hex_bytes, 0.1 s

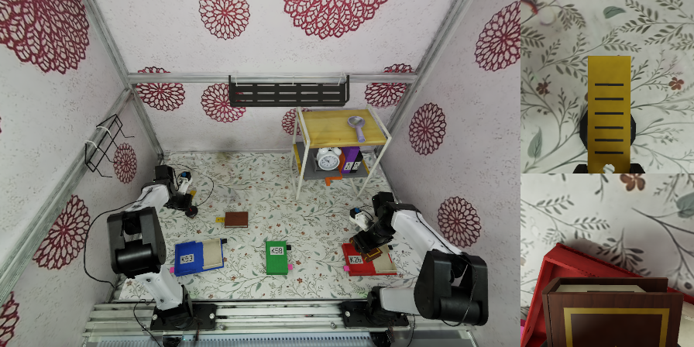R 383 812 336, -5 100 3, 91 3 41, 66. L -303 802 504, 9 92 37, 97 0 -23, 23. Camera 880, 0 77 64, 100 0 0

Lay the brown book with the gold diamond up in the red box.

7898AD81F7D0814909680800800800800800800DF6
